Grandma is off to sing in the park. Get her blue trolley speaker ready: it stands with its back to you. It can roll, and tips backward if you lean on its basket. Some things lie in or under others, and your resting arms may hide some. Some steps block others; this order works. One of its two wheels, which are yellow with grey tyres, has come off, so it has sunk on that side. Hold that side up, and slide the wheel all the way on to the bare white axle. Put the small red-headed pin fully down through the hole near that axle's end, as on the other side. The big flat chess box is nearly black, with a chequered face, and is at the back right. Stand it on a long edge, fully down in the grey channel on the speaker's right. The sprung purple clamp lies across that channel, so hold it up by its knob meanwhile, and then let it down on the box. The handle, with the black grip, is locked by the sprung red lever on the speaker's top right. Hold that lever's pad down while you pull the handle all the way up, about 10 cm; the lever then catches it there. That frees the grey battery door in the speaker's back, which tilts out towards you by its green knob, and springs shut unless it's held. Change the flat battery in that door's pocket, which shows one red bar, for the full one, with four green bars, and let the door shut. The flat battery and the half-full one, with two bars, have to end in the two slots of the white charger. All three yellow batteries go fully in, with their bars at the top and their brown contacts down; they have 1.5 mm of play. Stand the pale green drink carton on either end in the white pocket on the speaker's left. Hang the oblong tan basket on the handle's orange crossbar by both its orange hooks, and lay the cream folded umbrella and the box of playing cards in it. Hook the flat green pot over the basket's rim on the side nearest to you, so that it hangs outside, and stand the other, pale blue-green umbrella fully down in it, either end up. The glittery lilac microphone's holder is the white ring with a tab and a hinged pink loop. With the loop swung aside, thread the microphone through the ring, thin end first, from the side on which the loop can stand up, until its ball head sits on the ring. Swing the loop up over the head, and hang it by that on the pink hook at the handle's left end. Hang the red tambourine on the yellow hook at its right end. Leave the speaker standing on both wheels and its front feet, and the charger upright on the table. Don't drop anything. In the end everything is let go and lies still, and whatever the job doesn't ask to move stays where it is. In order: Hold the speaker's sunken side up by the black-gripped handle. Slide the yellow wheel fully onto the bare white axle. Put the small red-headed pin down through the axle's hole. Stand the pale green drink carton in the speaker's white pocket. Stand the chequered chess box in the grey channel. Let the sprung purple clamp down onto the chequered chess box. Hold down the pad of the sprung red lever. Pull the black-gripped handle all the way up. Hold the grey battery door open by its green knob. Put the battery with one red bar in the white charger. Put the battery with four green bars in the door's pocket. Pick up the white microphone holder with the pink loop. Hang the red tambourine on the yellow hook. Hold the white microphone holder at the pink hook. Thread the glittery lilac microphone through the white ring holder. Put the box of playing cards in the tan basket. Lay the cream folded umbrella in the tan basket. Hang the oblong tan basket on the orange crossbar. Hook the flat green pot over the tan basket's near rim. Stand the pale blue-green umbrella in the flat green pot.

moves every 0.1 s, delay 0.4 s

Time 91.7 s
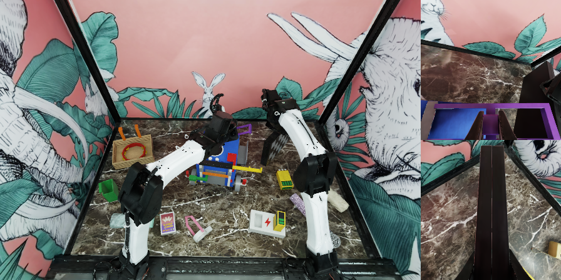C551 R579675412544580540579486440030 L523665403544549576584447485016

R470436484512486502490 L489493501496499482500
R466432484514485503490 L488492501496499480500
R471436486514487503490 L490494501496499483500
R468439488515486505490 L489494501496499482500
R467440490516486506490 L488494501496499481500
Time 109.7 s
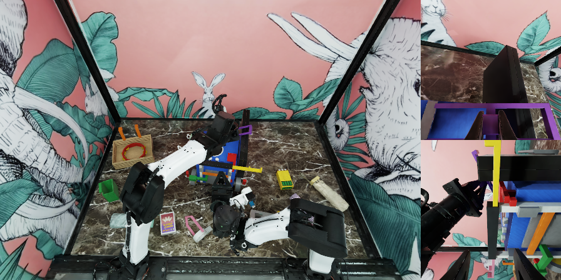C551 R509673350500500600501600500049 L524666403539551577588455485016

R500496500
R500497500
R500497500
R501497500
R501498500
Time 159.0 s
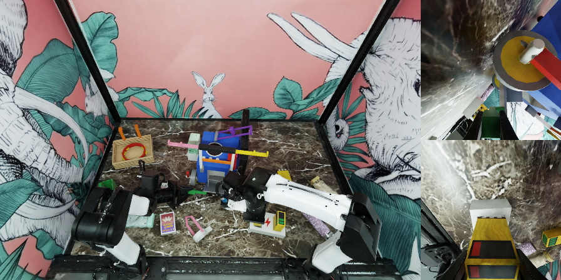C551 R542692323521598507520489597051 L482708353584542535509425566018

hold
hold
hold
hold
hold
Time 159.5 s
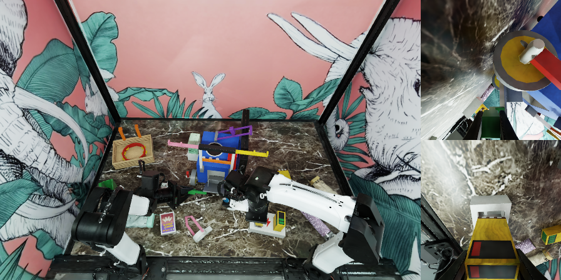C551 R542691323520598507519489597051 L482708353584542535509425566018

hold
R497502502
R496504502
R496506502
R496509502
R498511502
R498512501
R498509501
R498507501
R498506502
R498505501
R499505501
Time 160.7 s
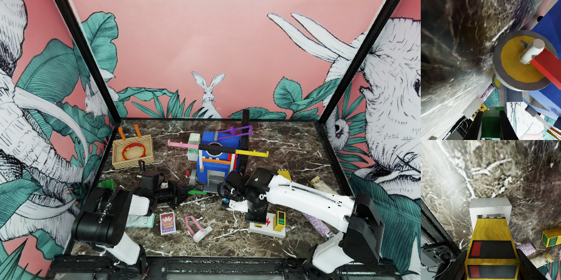C551 R542693323519598508520489597051 L482708353584542535509425566018

R499505501
R499505501
R499505500
R499503500
hold
hold
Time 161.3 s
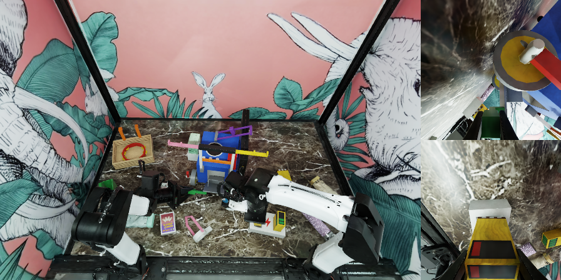C551 R542693323519598508520489597051 L482708353584542535509425566018

hold
R502501501499500505490
R504502501498500509490
R505502501498499512490
R505497501498498514490
R504498500498498513490
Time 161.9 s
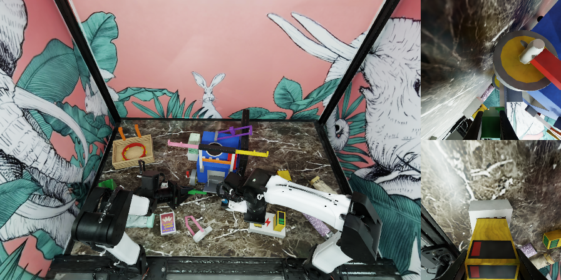C551 R542695323519598506520490598051 L482708353584542535509425566018

R504498500498497513490
R504498500498497513490
R504498500498497513490
R502499499499497509490
R500502499500497506490
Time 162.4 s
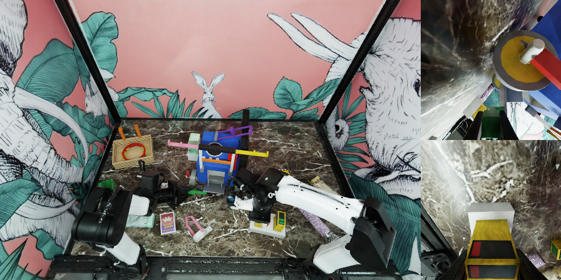C551 R545697324506600503522496597051 L482708353584542535509425566018

R499502499500497504490
R498503499500498503490
R498503499501498503490
R498504499501498502490
R498502499
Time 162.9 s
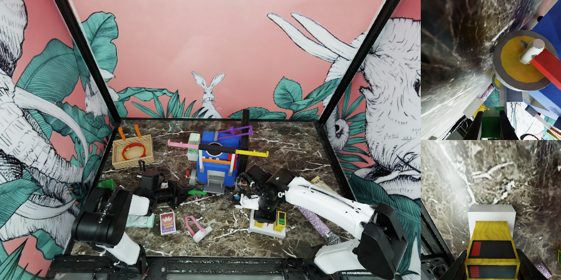C551 R546699324497600501522500598051 L482708353584542535509425566018

R499502499
R500502499
R500502499
R499502498
R499502498
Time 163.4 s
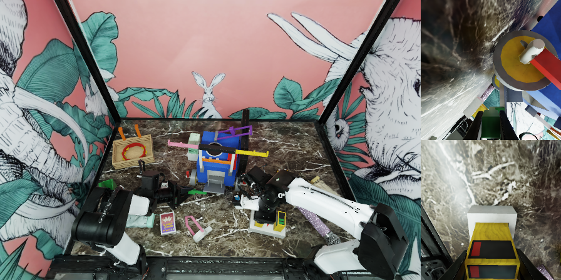C551 R547699324496600501521500598051 L482708353584542535509425566018

R499502498
R500502499
R500502499
R500502499
R499502499
R499502499
R500502499
R500502499499500501522
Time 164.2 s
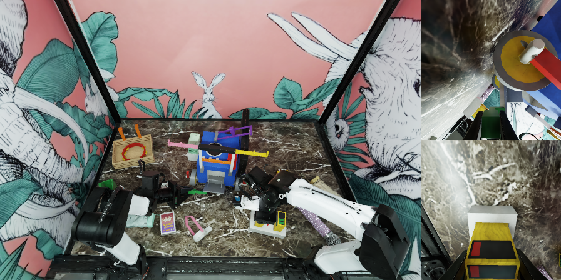C551 R547699324496600502520499598051 L482708353584542535509425566018

R500502499499500501522
R499500499499500501515
R498497501
R498496502
R499496502
R499496502
R499497501
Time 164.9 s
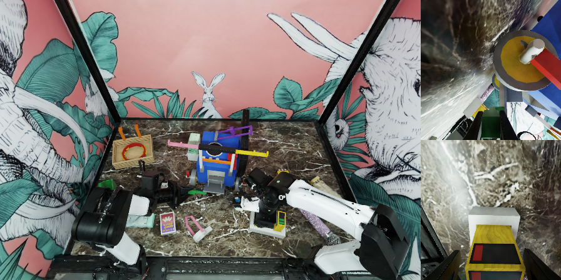C551 R546701323495600501520500598071 L482708353584542535509425566018

R501483500
R503470499
R506458500501502500500
R510453499502504501500
R518468501504509504500
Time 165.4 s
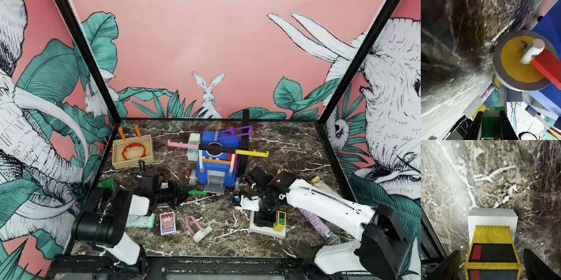C551 R546699324494600501520500598071 L482708353584542535509425566018

R523484505507515507500
R526497508508518508500
R523504510509520509500
R519504515511521511500
R517502519513521512500
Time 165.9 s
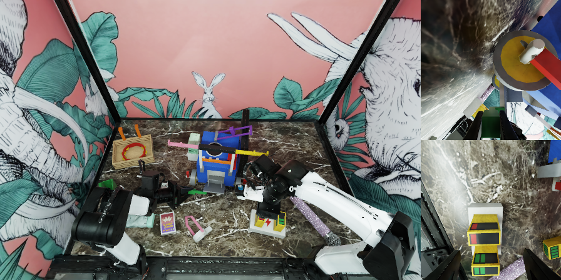C551 R549684328489599508527495596071 L482708353584542535509425566018

R517501522513522512500
R517500523513523511500
R518502525512523510500
R519504525512524510500
R520507527511525509500
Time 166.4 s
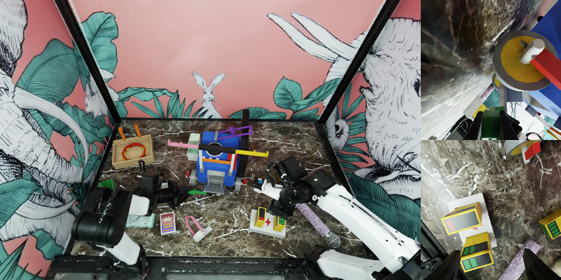C551 R561686332483596524555489583071 L482708353584542535509425566018

R520508528510525509500
R521510530510526509500
R522511531510526509500
R522514531509526509500
R521514531509526509500
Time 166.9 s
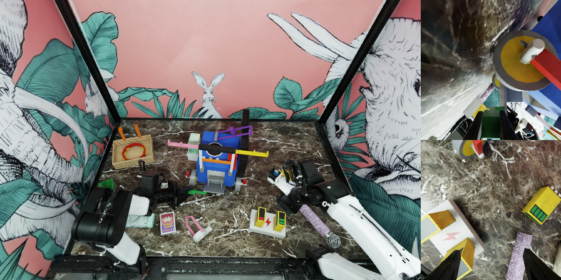C551 R569689338484592536576488564071 L482708353584542535509425566018

R513510525508519507500
R511509523508517507500
R511507523508516506500
R514510522507516506500
R511508518506513505500
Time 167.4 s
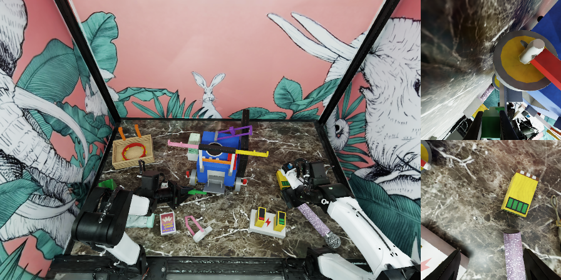C551 R579696346490589545593492537071 L482708353584542535509425566018

R509506516506511504500
R506504515506510504500
R506505513505509504500
R506506511505509503500
R506505511505509503500
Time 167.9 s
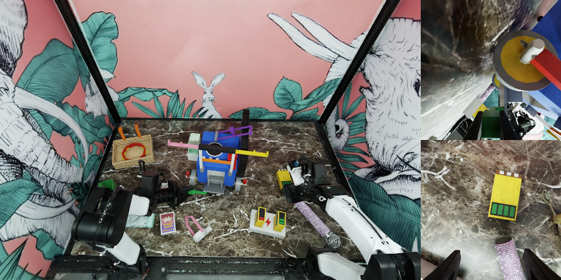C551 R583700352493586550598496521071 L482708353584542535509425566018

R506505510505508503500
R507505510504508502500
R506503508504507501500
R504502506504505501500
R503501505504504500500
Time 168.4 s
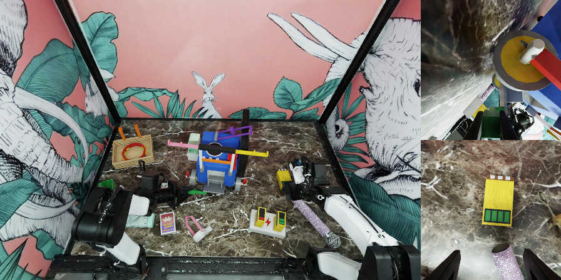C551 R585702354494585552599499514071 L482708353584542535509425566018

R503501504503504500500
R503500504503503500500
R503500504503503500500
R503501503502502500500
R502500502
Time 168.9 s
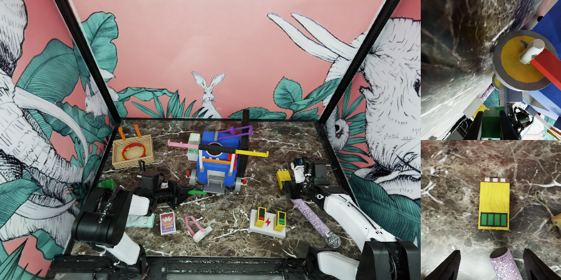C551 R586703355494585553599500511071 L482708353584542535510425566018

R502499502
hold
hold
hold
hold
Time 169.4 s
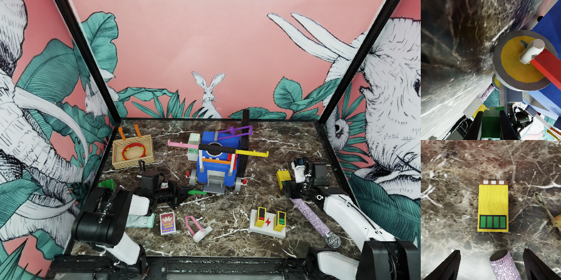C551 R586703356495583555600500509071 L482708353584542535510425566018

R500510505
R499519511
R498526516500501500500
R498524518
R498512517504501500500
R498507517505500500500
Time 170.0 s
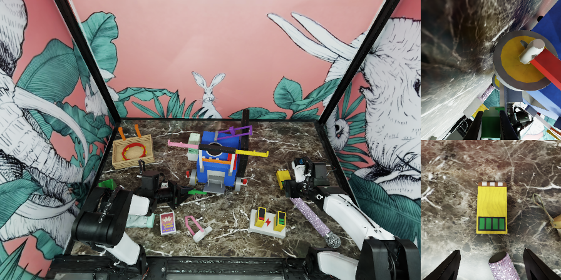C551 R586705357495584554600500509071 L482708353584542535510425566018

R497506516505500500500
R497509514
R496507510
R496505508
R496504508
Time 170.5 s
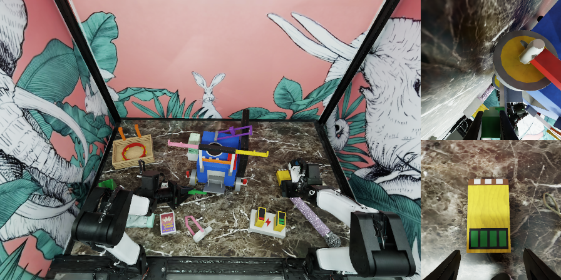C551 R587714362497584554600500506071 L482708353584542535510425566018

R496506507
R496507506
R495506507
R495504505
R495501504
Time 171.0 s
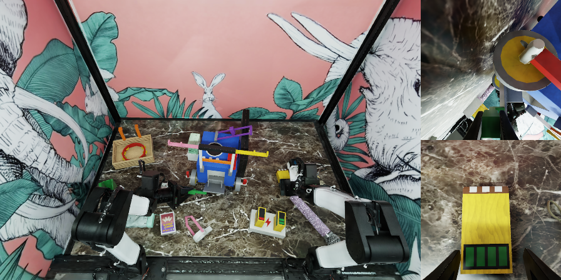C551 R587717365497584555600500506071 L482708353584542535510425566018

R496499503
R496499502
R496499502
R496500501
R497500501
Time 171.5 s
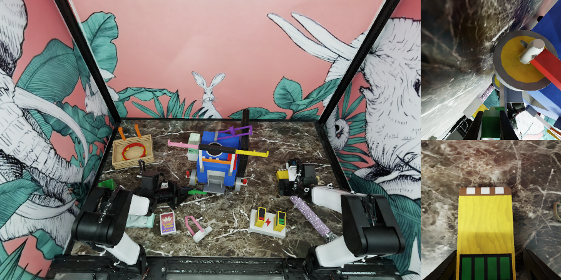C551 R587719366497583555600500506071 L482708353584542535510425566018

R498500501
hold
hold
hold
hold
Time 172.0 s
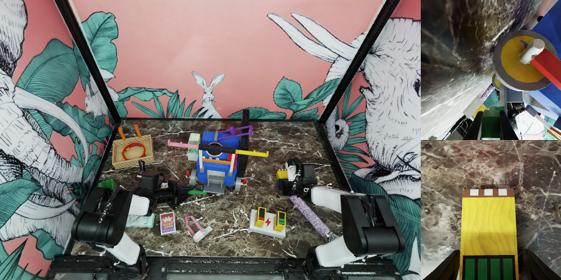C551 R586719366497583555600500507071 L482708353584542535510425566018

R500499501500500500493
R500499501500500500493
R500499501500500500486
R500499501500500500486
R500499501500500500486
R500499501500500500486
R500499501500500500486
R500499501500500500493
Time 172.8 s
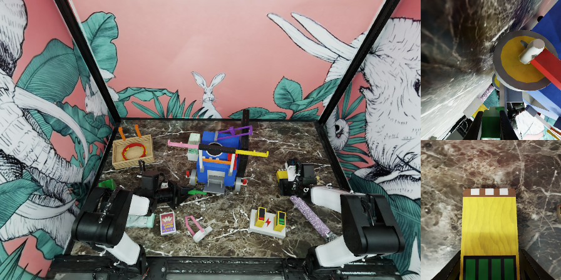C551 R586719366496583555600500507052 L482708353584542535510425566018

R500499500500500500493
R500499500500500500493
hold
hold
hold
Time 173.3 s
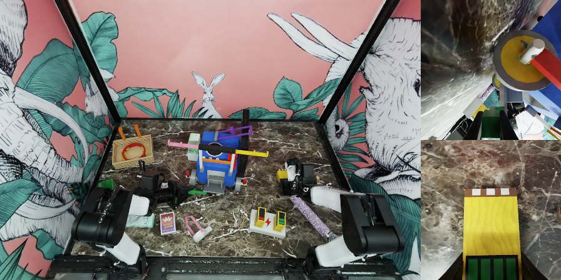C551 R586719366496583555600500507051 L482708353584542535510425566018

R500484500
R500469500
R499460498497504504490
R497459496495508509490
R496473491489513514490
R496488484484515517490
R494495480482516518490
R494497481482517519490
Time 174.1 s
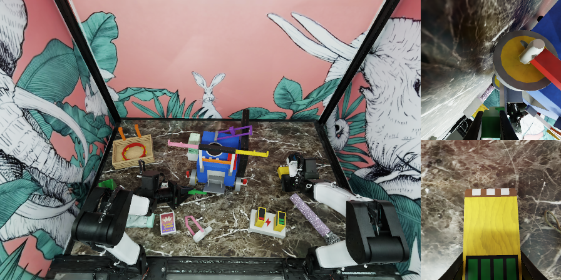C551 R585707369496584555600503503051 L482708353584542535510425566018

R493497483481517520490
R492498484481517520490
R491497485481516521490
R490497486481516521490
R490497487481516521490
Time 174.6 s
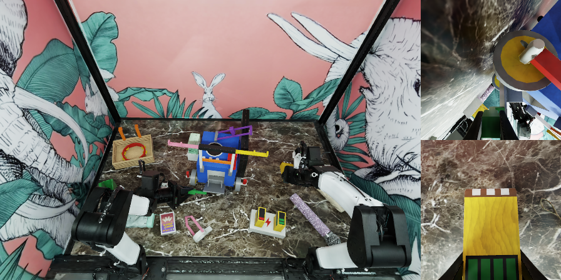C551 R584702366489590543597520484051 L482708353584542535510425566018

R489497487481516521490
R488496487482515521490
R488495488481515522490
R489495489482514521490
R489495490483514521490
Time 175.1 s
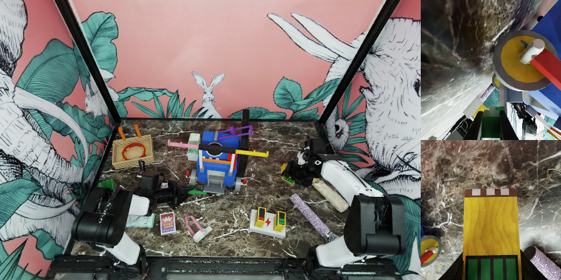C551 R582700364476593528585535460051 L482708353584542535510425566018

R488495490483513520490
R488494490483513520490
R487493492483513520490
R487493492482514521490
R487493492481515521490
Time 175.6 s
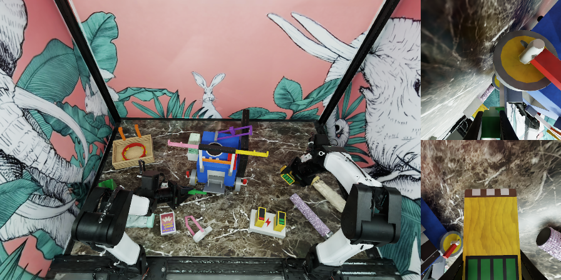C551 R580698363460590518567542439051 L482708353584542535510425566018

R488493492480515521490
R488493491479515521490
R488493491478516521490
R488493490477516521490
R489493490477516520490
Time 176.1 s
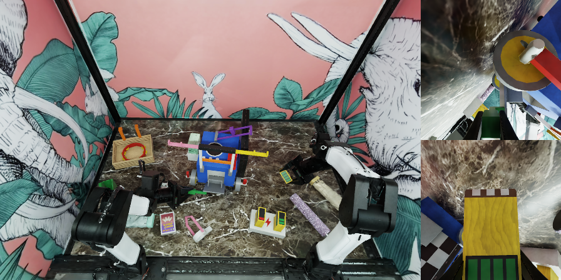C551 R577697363445583511547541422051 L482708353584542535510425566018

R490492490476516520490
R490492490476516519490
R491492490475516519490
R491492490474517519490
R492500490477514517490
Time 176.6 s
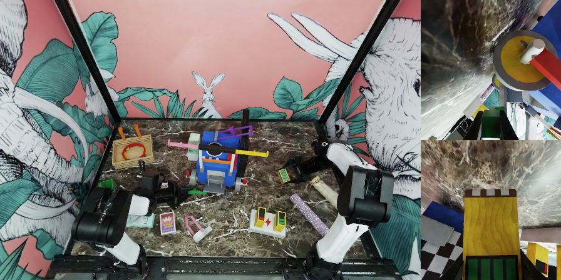C551 R575696363432573505524529407051 L482708353584542535510425566018

R493506491481512514490
R493508491485509512490
R494510490489506510490
R495509491492504508490
R495509492493503507490
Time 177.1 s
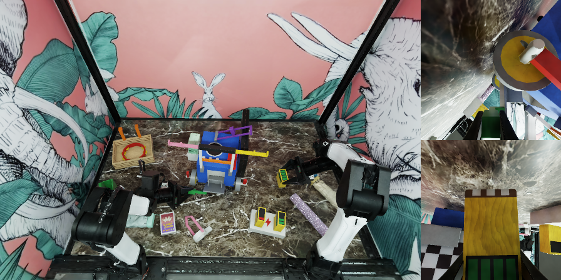C551 R574697362423563502505509401051 L482708353584542535510425566018

R495508493494503506490
R495508492494503506490
R495509491494503506490
R495508491494502506490
R495505491494502506490
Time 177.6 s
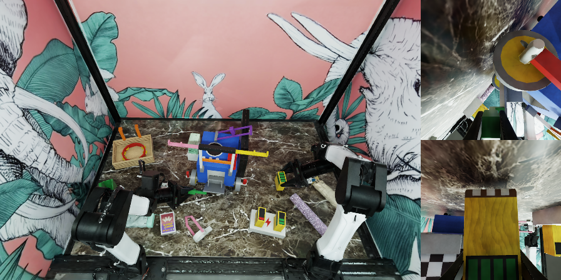C551 R574701362421561502502505400051 L482708353584542535510425566018

R496504491494502506490
R496504491494502506490
R496504491494502506490
R496504491495501505490
R496504491495501505490
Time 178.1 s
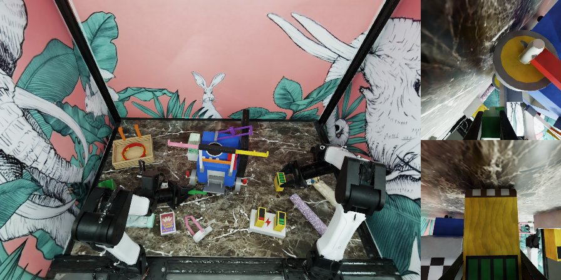C551 R573703362421561502501505400051 L482708353584542535510425566018

R496504491495501504490
R497503492495500503490
R498503493496499501490
R499503494497499500490
R500503495
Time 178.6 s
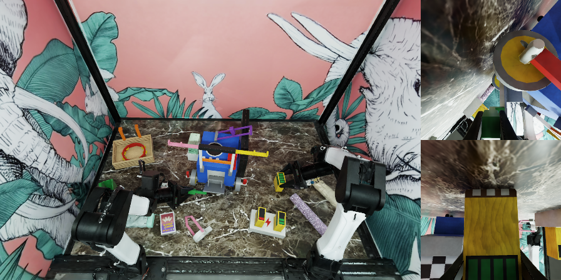C551 R573703362418557503498503400051 L482708353584542535510425566018

R500503495
R500503495498499498490
R500503495498499498490
R500502496
R500502496
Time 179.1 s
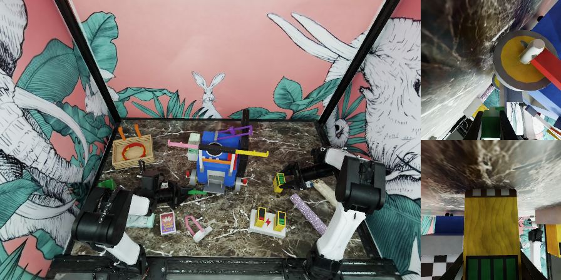C551 R573703361417555503497501400051 L482708353584542535510425566018

R500502496
R500502496
R500502496
R501502497
R501502497
R500502497
R500502497
R501502497
R501501497
R500501498499499498530
R500500500499499498530
R500497503500500500520
R500491512504502503500
R512479515505503504500
R523468516506503504500
R536456517507503504500
R544448515508504504500
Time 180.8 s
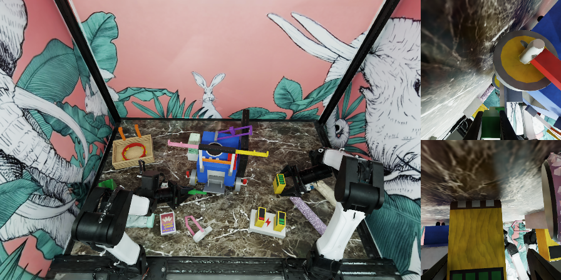C551 R573706357420560496501495400080 L482708353584542535510425566018

R531454511506502497500
R515462507505501489500
R499471506505500482500
R492472509507502478500
R492473513510504475500
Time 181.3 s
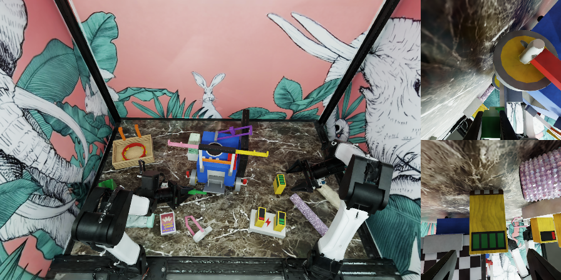C551 R586696359421562498499495400080 L482708353584542535510425566018

R494478517510505474500
R495482518510506474500
R495484519510506475500
R495481520512507475500
R495479521513507475500
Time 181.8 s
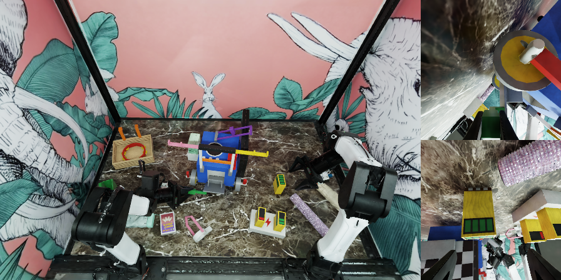C551 R582691356443582490505491401080 L482708353584542535510425566018

R497479522513507483500
R498478524514507485500
R497477524514506487500
R495476523514505487500
R491476522514504487500
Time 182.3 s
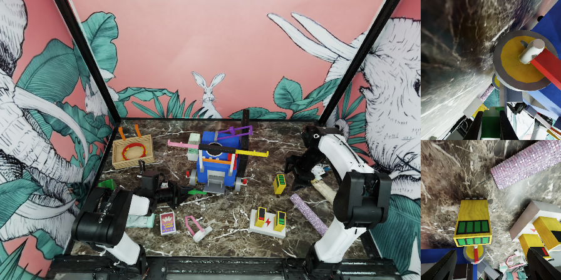C551 R578691355477596487505487401080 L482708353584542535510425566018

R492477519512505487500
R493478517511505488500
R495480517510505493500
R497485516509506498500
R498488516508506502500
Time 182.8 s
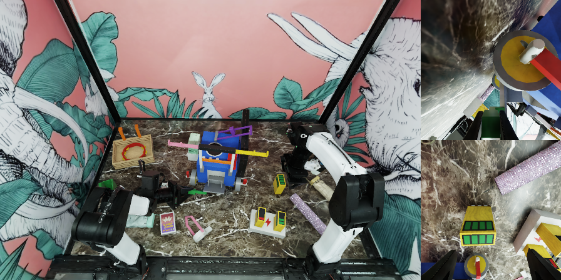C551 R576689356498600490504490401080 L482708353584542535510425566018

R496489515508505504500
R494490516508504505500
R493490516508503506500
R493491515507503505500
R494493512506502505500
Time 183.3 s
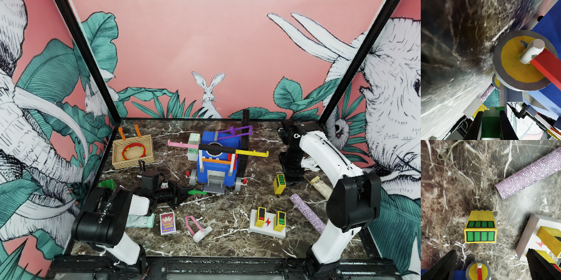C551 R577687357509599493501493400080 L482708353584542535510425566018

R495496507504501504500
R496499503502500503500
R498499501
hold
hold
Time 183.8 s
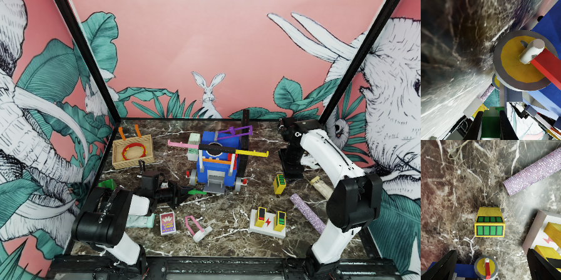C551 R575685360506600498499498400080 L482708353584542535510425566018

R501499499
R501499499
R501499499
R501499499
R501499499
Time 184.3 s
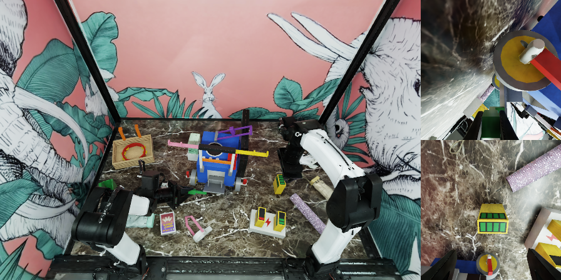C551 R574685361504600499499499400080 L482708353584542535510425566018

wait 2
R503512499500501500493
R504523498500501500493
R504524499
R502523502
R500520506
R500521505
R500516504
R500514504
R500513504
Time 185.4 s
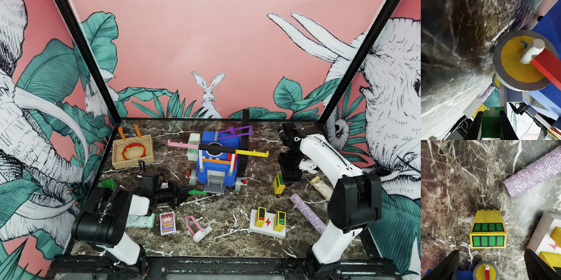C551 R576693359504600498498498400074 L482708353584542535510425566018

R500513502
R500512502
R500513501
R500513501
R500511501
